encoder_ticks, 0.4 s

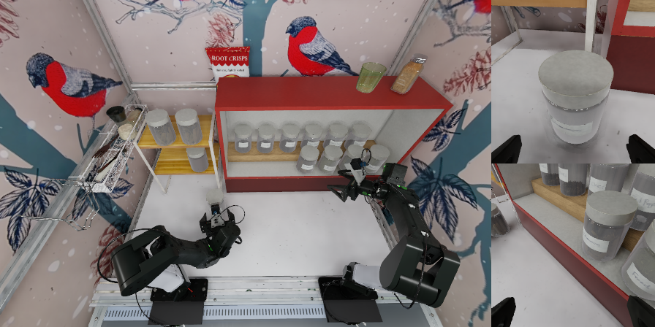R joints -24 75 56 -34 -62 -48, 333 -290 242, 62 69 -39, 74 -67 -1, 91. L joints -54 82 14 31 -60 -33, 268 186 90, 93 19 -30, 20 -98 -1, 91. Camera -123 66 883, 65 0 -76, -1 -100 0
1780,2907,2690,1665,1348,1499,91,1436,2979,2202,2406,1362,1675,91

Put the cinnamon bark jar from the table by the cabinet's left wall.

1780,2907,2690,1665,1348,1499,92,1485,3075,2165,2656,1434,1785,92
